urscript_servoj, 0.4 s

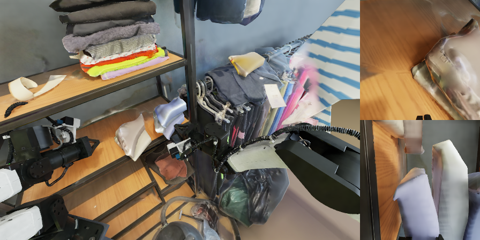R joints 53 158 103 56 -8 -90, 395 170 53, 48 88 0, -1 0 100, 19. L joints 26 45 10 -1 23 -6, 256 455 83, 84 -1 -54, 19 -93 32, 2. Camera -4 25 477, 71 23 -67, 21 -97 -11
servoj([0.9306, 2.7657, 1.7895, 0.9796, -0.1344, -1.5773]) # right
rq_move(203) # right
servoj([0.4620, 0.7865, 0.1678, -0.0095, 0.4006, -0.1094]) # left
rq_move(250) # left

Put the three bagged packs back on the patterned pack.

servoj([0.9474, 2.6082, 1.7798, 0.8087, -0.1593, -1.5749]) # right
rq_move(255) # right
rq_move(252) # left
